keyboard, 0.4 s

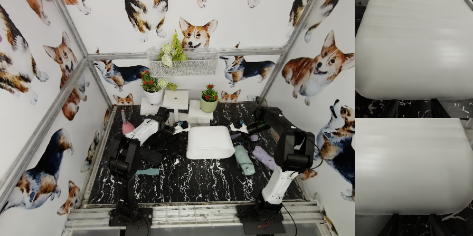R 280 729 468, -79 61 -4, -8 -4 100, 41. L 30 734 464, 83 54 -10, -9 -5 -99, 40. Camera 885, -2 76 64, 100 2 0

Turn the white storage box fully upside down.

R> d4 r1 s8 i12 l2 x1 L> a9 f1 s4 i11 q2 j1 x1
